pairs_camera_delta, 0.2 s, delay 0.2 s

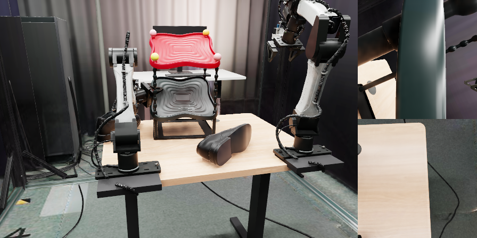R 436 -259 1129, -8 66 74, 98 -7 17, 94. L -86 -131 1217, 80 -29 53, 15 -75 -64, 15. Camera 424, 0 -95 -31

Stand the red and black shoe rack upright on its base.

R: position x=+0 y=+0 z=+0 | L: position x=+1 y=+4 z=+1 rotation rx=-1.4 ry=+0.8 rz=+0.0 grip=-15
